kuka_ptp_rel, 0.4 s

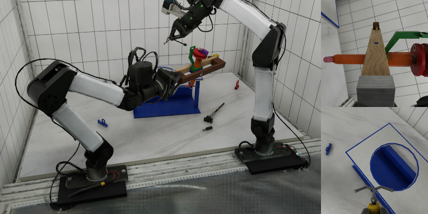R joints 42 97 125 -72 0 -7, 309 -30 376, 53 48 -70, 73 -68 8, 11. L joints -64 60 27 34 -6 -75, 175 -21 263, 52 -85 0, -21 -12 97, 24. Camera -759 259 685, 85 -19 -49, -22 -98 0

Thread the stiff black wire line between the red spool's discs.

R: PTP_REL {A1 0.32, A2 -1.47, A3 -1.97, A4 0.67, A5 0.13, A6 0.23}
R: GRIP(0.0)
L: GRIP(0.0)
